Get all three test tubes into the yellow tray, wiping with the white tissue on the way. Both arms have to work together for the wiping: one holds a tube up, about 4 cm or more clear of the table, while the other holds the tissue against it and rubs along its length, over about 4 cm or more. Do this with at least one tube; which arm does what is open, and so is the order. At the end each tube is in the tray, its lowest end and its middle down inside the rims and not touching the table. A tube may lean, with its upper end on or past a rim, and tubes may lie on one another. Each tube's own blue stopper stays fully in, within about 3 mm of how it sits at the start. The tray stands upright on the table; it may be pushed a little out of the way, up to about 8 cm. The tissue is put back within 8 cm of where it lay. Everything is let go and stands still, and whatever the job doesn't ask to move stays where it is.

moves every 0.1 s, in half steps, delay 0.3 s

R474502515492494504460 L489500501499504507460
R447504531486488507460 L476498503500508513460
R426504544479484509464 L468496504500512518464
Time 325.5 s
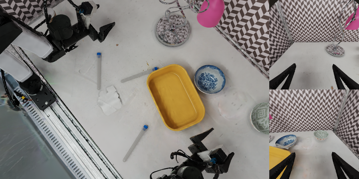C576 R572693256580512559559501419094 L474693374577515562563500422094

R448508527481490507483 L479496498500512516483
R455524519474494512491 L484508491497516519492
R451530521470494514500 L482514490496518523500
R435518537470490511500 L474506496498518524500
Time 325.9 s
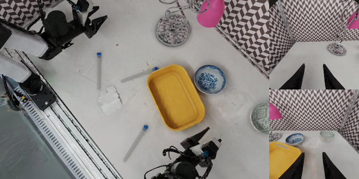C576 R562690264573515567568499427039 L469691376576518562562504422039

R455506528479494506500 L484496497500516518500
R459508523478496507500 L487494497500518518500
R452514525474494509500 L484500494499520520500
R436504538474490509500 L476496498498520521500
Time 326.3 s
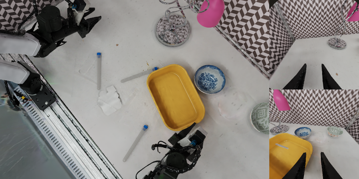C576 R552693269566527570574494433038 L464692376577527558558508419039

R458496528482494506500 L485492496500518516500
R459502523481496507500 L487492494500520516500
R454506524477496509500 L482496493500520518500
R435498537477490509500 L474492496500520521500
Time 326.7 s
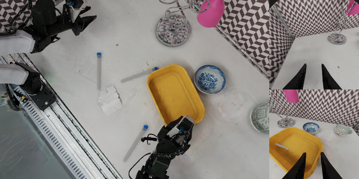C576 R542695275559538572580490440038 L460692377577535553552513416039

R455496528484494507500 L484486494501518514500
R458506522479496509500 L484488491500518516500
R451514524474496509500 L481494489499520517500
R434508538474490509500 L473488495499520520500
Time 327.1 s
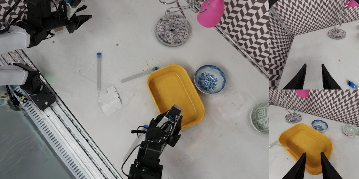C576 R532694281551546572584488448038 L456693378576543549546516413039

R452502525481494507500 L482486493501518514500
R456508521481496507500 L482486490501520514500
R451510524477494509500 L479492488500520516500
R434506538474490509500 L471488494500520518500
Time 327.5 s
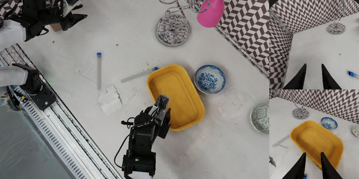C576 R523695287544556570589486456038 L451693379574550544540519410039

R451500527481492507500 L482488493500518513500
R451504521481492507500 L482494490498518514500
R444508523477490509500 L478498486496520517500
R424508538473486511500 L471494491494520519500
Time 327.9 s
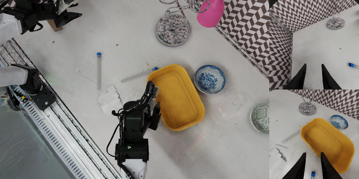C576 R514696292537564567592486462038 L447691379572556540533524409039

R443504527479490509500 L481492492497518513500
R445508522479490509500 L493496486498514506500
R441510520475488511500 L503498481496512502500
R423508535473484511500 L506494487497508497500
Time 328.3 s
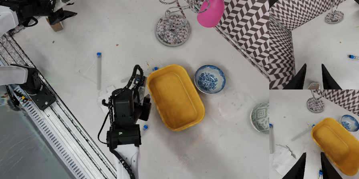C576 R504696299530572563594486470038 L442691380568563536525526407039

R441506523479488509500 L505490491497506497500
R442510516477488509500 L507488495498506496500
R440512518474486509500 L505488497498504496500
R425510533471484512500 L504490498
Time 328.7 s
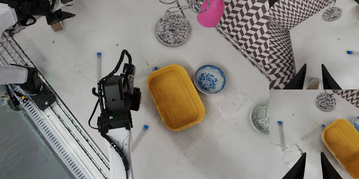C576 R495697305523578558597488478038 L442693378568566533522525406039

R439510519477488509500 L501496498
R440512512474486509500
R437512512472486508500
R428510526473484511500
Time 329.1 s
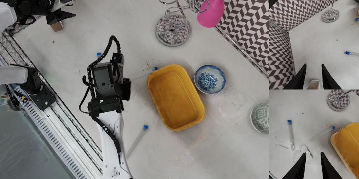C576 R485698311515584552599491487038 L443691377570565531520524405039

R441512513475486508500
R450516500474488506500
R460514495475490505500
R460510500478490505500
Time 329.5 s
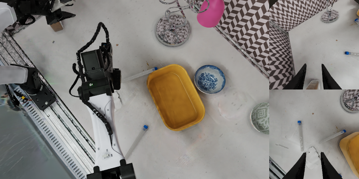C576 R476698317507589545600495494038 L443691377570565531520524405039

R463512497480490504500
R470512493482492503500
R475512492483492501500
R477510493486492501500
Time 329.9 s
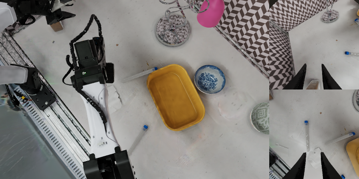C576 R470698320503592539600498499038 L443691377570565531520524405039

R478510495486492501500
R478510495486492501500
R478510495487492500500
R484510491488494498500
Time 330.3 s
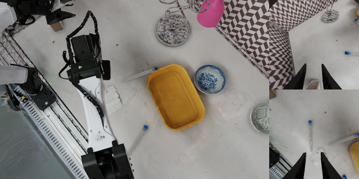C576 R467699321500594535600500501038 L443691377570565531520524405039

R489510485488494498500
R493508486491496498500
R495508488493496499500
R495508490493496499500
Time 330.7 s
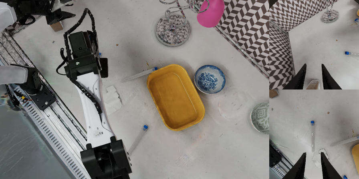C576 R465699322499594533600500502038 L443691377570565531520524405039

R495508490493496499500
R495506493494496498500
R495506493
R497504495
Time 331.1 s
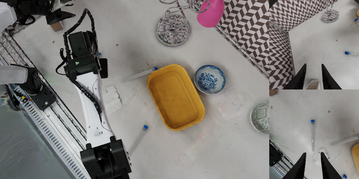C576 R465699321499595531600500503038 L443691377570565531520524405039

hold
hold
hold
hold
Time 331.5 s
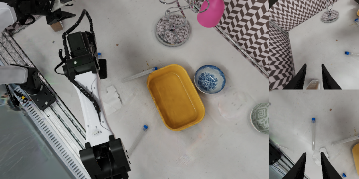C576 R464700320499596529600499505038 L443691377570565531520524405039

R498530496500502500500
R498558490500504500500
R496570486
R493564489504506501500
R490546502512506505500
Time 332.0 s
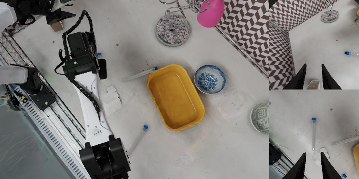C576 R465705319500596528600499505038 L443691378570564531520524405039

R492532509515506504500
R495522512515506504500
R496512515515506504500
R497510510513506503500
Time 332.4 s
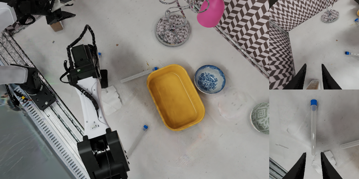C576 R464719314501597523600498505038 L443691378570564531520524405039

R496502507512506502500
R498500506509504502500
R499500507507504501500
R502502504507504501500
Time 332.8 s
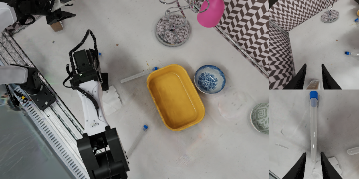C576 R464723315500597526600499504038 L443691378570564531520524405039

R503508500506504500500
R503514497503504500500
R503514497503506500500
R504516495
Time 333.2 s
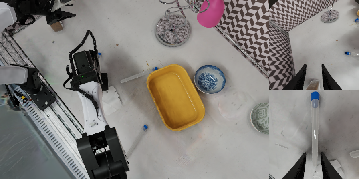C576 R463724315499596528600500504038 L443691378570564531520524405039

R505516494
R505514491
R505516491
R505514491
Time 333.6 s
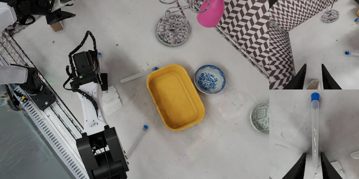C576 R463724316499595530600500503038 L443691378570565531520524405039

R506516490
R506516490
R505514491
R506514490
R506516490
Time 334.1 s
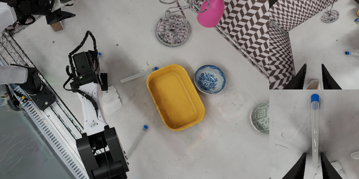C576 R463724316499595531600500502038 L443691378570565531520524405039

R506516490498502499462
R506514490498502499462
R500514487496500502485
R500514487494500500489
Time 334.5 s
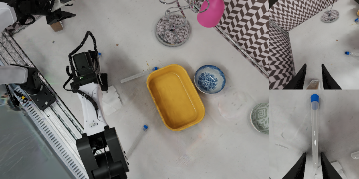C576 R464724317501595532600498502016 L443691378570565531520524405039

R500514487494500500489
R500514487494500500489
R500514487
R500514487
R500514487
R500514487
R500514487
R500514487
R500514487
R500514487
R500488487495502506490 L509506471500510506500
R500462487495502509490 L515510442500522513500
R499450489495502509490 L515512429500524516500
R504434485497502519490 L518516411497530519500
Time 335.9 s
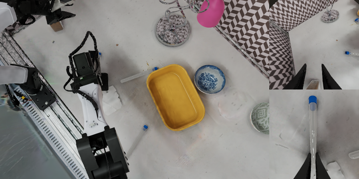C576 R464724317501595532600498502012 L443691378569565531520524405039

R514418483501504524490 L517522402495532522500
R520416486505506525490 L514530407492528522500
R538414483508506525490 L510534401491528523500
R548416480512506526490 L507538399491528526500
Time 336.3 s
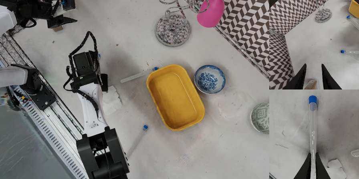C576 R463722313495596527600505502012 L447690368569569524505528404039

R544426482511504525490 L504536406491526523500
R545426483513502524490 L502536405491526526500
R544426485516500527490 L502538402491528526500
R541434482516500524490 L501536409492526525500
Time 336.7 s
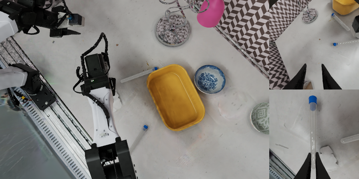C576 R470716307486596525599515497012 L451692355565575513487528405039

R544430482516500524490 L498536409491524526500
R545428483518500526490 L497536408492522528500
R540432484516498524490 L496534415491520526500
R545432481518498526490 L495532417494518526500
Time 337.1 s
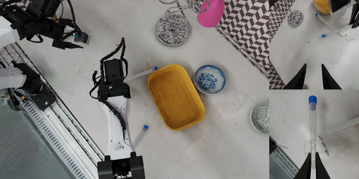C576 R478712302477594526596526493012 L454694343559581503468526409039

R545432478516498527490 L495530417494518529500
R539438475515496526490 L495528422495518527500
R542436472515498526490 L497526424495518527500
R541436467515496526490 L502520426498518527500
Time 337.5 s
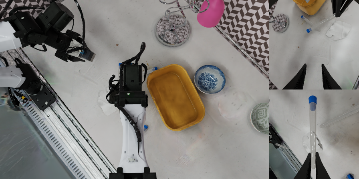C576 R486707298466589529592538491012 L457697329550586493451521416039

R537440466513496524490 L504514433499516523500
R540438466513496524490 L506514431499516523500
R537440466513496524490 L502514436499516523500
R534442463512496523490 L503514434500518521500
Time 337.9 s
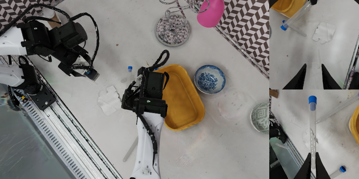C576 R495703293457584532587549489012 L459700316537592484436513424039

R520448473511494518490 L498508459500508516500
R512450476511494515490 L494508466500506513500
R510450479512494513490 L495506469500506513500
R513450485514496512490 L496506465501510514500
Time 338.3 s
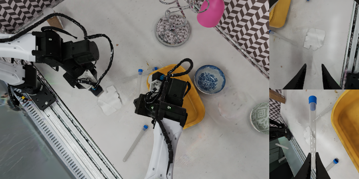C576 R503699289449579535581557488012 L461702306527594481427507432039

R519450487515498510490 L495506469500508513500
R513450490515498507490 L492506475501506511500
R511450493515496507490 L490506478501504511500
R510450495513496506490 L490506478501504511500
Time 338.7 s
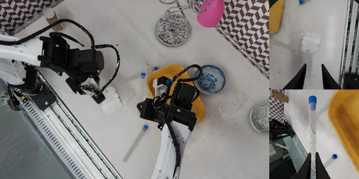C576 R505698286444576534577562488012 L463703301522595479423504436039

R511450496513498506490 L490506481501504511500
R514452499513498506490 L490506481501504511500
R510456501515498504490 L489504485499504510500
R507458504513498503490 L487504491501502508500
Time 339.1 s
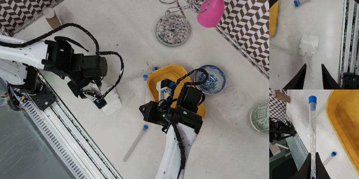C576 R506697284442574534575565489012 L463703298519596479421502439039

R503462505512498502490 L485502496501500508500
R503462505512498502490 L485502496500500506500
R502464507513500500490 L485502496500500506500
R504464508513500500490 L485504496500500506500
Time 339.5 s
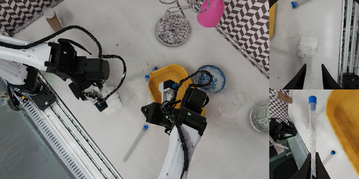C576 R507696283440573534574566490012 L464704297518596478420501440039

R505468507510500501490 L487502497500500506500
R503472505508500499490 L488502498
R502482501506500500490 L493502499
R497492497
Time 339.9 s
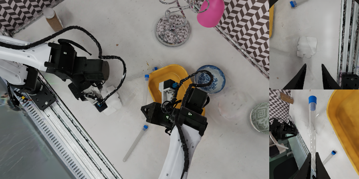C576 R508693284440571536574567491012 L463704297516596478420500440039

hold
R498504499
R498506499
R500506500
